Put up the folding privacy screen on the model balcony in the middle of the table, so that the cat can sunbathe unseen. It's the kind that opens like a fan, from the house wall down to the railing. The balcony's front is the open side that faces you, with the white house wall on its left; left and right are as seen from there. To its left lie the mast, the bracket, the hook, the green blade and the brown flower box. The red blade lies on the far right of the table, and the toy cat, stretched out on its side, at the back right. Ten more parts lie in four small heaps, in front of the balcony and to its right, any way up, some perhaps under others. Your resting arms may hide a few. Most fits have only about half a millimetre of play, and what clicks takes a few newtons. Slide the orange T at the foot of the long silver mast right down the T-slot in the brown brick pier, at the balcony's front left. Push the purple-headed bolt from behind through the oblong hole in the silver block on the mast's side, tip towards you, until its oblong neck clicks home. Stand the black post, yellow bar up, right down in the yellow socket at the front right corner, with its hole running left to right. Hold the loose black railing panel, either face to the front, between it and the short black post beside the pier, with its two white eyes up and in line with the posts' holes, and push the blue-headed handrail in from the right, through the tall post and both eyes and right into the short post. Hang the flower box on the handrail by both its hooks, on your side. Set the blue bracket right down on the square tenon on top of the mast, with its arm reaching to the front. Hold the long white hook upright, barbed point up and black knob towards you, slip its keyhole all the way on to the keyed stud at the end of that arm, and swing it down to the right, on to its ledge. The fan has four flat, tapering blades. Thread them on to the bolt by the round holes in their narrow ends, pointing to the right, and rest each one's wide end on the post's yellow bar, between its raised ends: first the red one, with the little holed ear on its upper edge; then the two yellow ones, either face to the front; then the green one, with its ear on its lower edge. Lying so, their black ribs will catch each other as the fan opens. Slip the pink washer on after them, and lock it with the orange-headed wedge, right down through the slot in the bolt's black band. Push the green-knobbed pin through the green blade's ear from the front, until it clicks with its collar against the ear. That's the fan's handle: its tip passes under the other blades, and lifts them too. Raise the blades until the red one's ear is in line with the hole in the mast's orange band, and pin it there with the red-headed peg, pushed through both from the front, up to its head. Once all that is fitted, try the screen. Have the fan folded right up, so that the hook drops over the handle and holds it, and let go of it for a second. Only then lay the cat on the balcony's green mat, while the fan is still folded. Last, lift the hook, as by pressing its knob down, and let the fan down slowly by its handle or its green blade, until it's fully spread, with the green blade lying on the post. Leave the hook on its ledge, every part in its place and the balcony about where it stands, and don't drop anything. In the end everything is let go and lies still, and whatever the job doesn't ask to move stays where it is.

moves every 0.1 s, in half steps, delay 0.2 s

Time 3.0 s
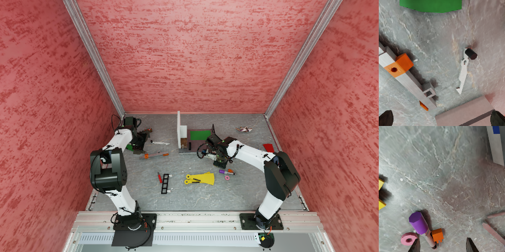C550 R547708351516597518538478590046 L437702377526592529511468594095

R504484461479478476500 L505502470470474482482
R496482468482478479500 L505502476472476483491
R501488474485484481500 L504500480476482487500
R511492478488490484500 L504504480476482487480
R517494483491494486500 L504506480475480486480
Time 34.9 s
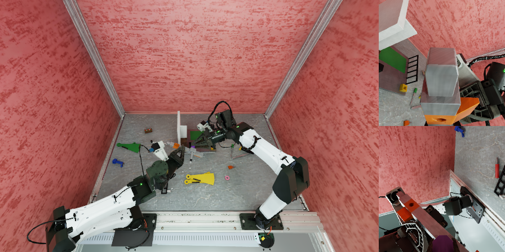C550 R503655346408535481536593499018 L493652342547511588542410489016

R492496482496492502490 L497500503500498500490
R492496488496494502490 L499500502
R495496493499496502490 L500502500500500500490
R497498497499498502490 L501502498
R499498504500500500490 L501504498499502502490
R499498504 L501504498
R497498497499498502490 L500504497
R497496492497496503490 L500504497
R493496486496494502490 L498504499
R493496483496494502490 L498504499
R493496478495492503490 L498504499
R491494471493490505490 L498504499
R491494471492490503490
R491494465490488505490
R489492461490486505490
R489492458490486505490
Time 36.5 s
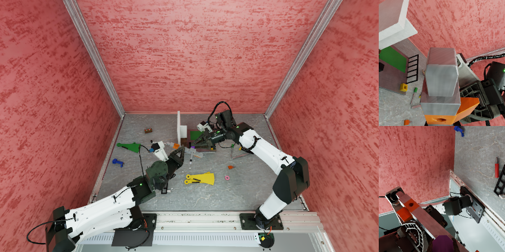C550 R502655346408535481536593499018 L493652342547511587542410489016

R487492454488484505490 L499500502
R487492448486482507490 L497500503500498500490
R487490448486482507490
R485490444486480507490 L496498507501494498490
R484490439483480507490 L492496512501492498490
R484488436483478507490 L488494516503490497490
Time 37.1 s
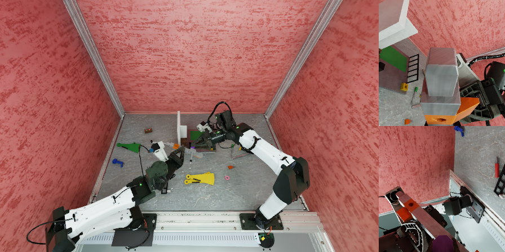C550 R502655346408535481536593499018 L493652342547512587543410489016

R484488436483478507490 L488494516503490497490
R482488429482476508490 L483490520503488497490
R481488425481474507490 L480488523504486495490
R481488425481474507490 L479488524504484495490
R481486425481474507490 L480486523504484495490
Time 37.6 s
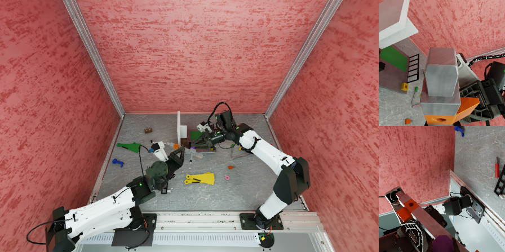C550 R502655346408535481536593499018 L493653342547512587543410489016

R481488425481474507490 L479484521504484495490
R481486425481474507490 L479484521504484495490
R481488425481474507490 L479484521504484495490
R481488425481474507490 L479484521504484495490
R481488425481474507490 L479484521504484495490
R481488425481474507490 L479484521504484495490
R482486423481474507490 L479484521504484495490
R485492450488482505490 L487492512503490497490
R491496476496492502490 L496498505500498500490
R495498493499498502490 L500502500502500501490
R499500507500502500490 L505508497499502504490
R500500506500502500514 L504508498
R499500504 L503508500
R499500504 L503508500
R499500504503500500489
R499500504503500500489
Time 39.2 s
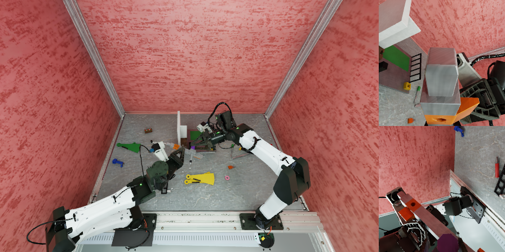C550 R502656346408535482536593498030 L493654342547514587545411490016

R499498504502500501493
R499496502
R499496502
R499496502
R499496502503498503511
R499496502503498503511
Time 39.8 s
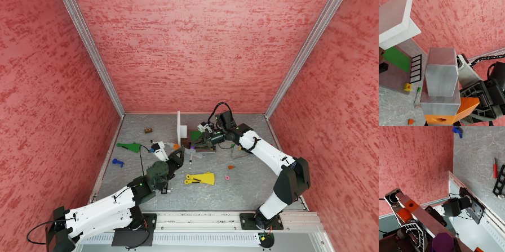C550 R502656346408536483537593498020 L493654342546513588545411490016

R499498502502500501506
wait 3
R500502497500498500500
R502504491500496500500
R521500494501494498500 L497500500502500501490
R538496496504494498500 L493500502502498504490
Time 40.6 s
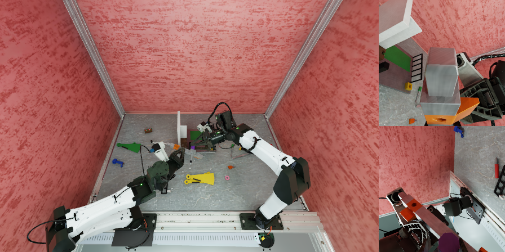C550 R502656346408535482536593499030 L493654342547514587545411490016

R558498516509500492500 L495498512502494513490
R569502539515506489500 L495496524506490521490
R559508538513506488500 L496494526506490521490
R551536542517506480500 L497474534509488524490
R546566548517506472500 L496458544510484525490
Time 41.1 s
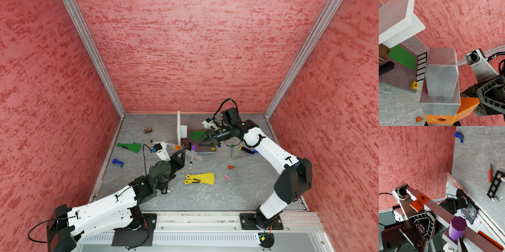C550 R510652350408536485535593508030 L494658342546519587553415490016

R540574548514508472500 L493454544511482520490
R548578555516508469500 L493462547510482525490
R555578556520508465500 L490470547511482530490
R550570549518506468500 L489472546510482528490
R557574550517504465500 L490470547509482529490
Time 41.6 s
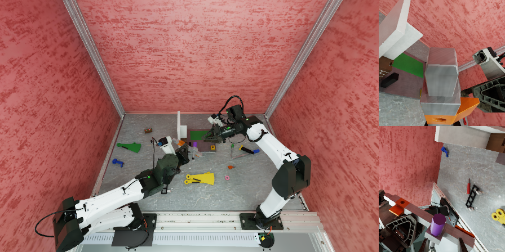C550 R518659359412546495544587522030 L497656349539525589568428490016

R563576550519502463500 L489470549509482532490
R560570544515502465500 L490470547510482528490
R567574542514500462500 L488474548509484529490
R571576541514498459500 L486478549506482532490
R568572535512498462500 L488474548506484529490
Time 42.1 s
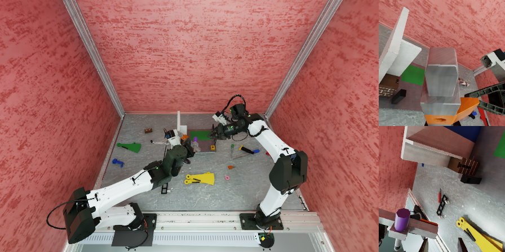C550 R526667368419558504556576534030 L499655356530528591581442491016

R576574532510496461505 L489476549508484531490
R583576530510494458505 L486480549508484533490
R577570527507494461500 L485482548508484531490
R581572523506492460500 L486484549506484532490
R586572520504490456500 L485482551505484534490
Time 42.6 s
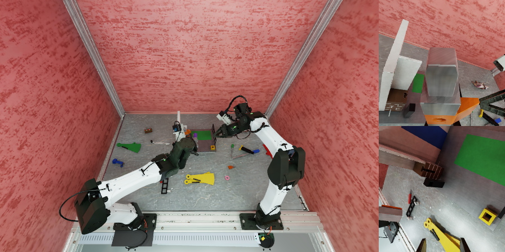C550 R538676377431571512568558546034 L501656364520533592592461494016

R582568513501490459500 L485480548505484531490
R589568511500488457500 L484484549504484532490
R593570506498486456500 L482488548504484535490
R587564504496488459500 L483488547504484532490
R592566498493486459500 L486490549506484529490
